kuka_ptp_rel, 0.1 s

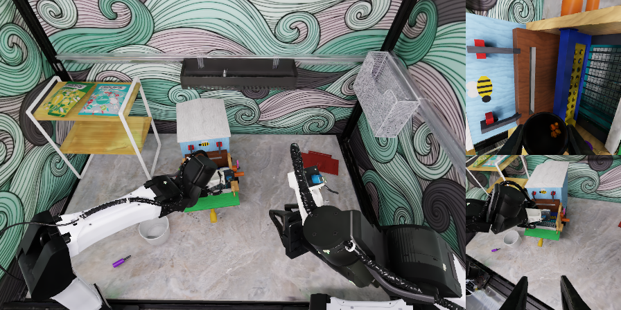R joints 75 54 94 -80 34 39, 130 -159 413, 72 47 -51, 44 -88 -20, 34. L joints -46 95 75 -25 -36 50, 371 48 220, 83 -1 -56, -56 -14 -82, 44. Camera -124 -68 885, 65 1 -76, 1 -100 0

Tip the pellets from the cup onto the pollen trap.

R: GRIP(34.0)
L: PTP_REL {A1 0.00, A2 -0.03, A3 0.00, A4 -0.12, A5 0.03, A6 0.03}
L: GRIP(0.0)
